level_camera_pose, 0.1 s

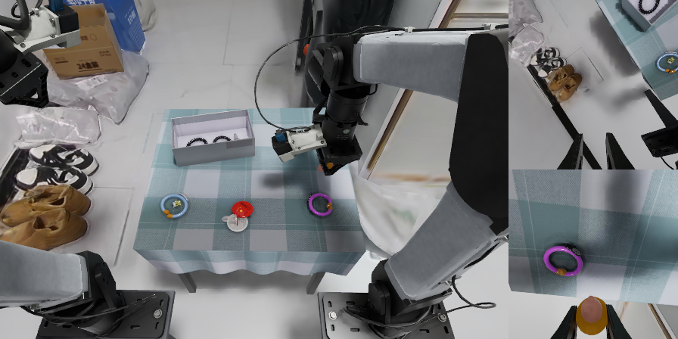R 145 483 371, 0 100 -1, -10 1 99, 27. L -325 292 354, -10 94 32, 80 27 -54, 23. Camera 571, 0 80 60, 100 0 0
R536621343500600499490501599027 L419573339490594532580527446023

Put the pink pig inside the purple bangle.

R535619337501600500464500593023
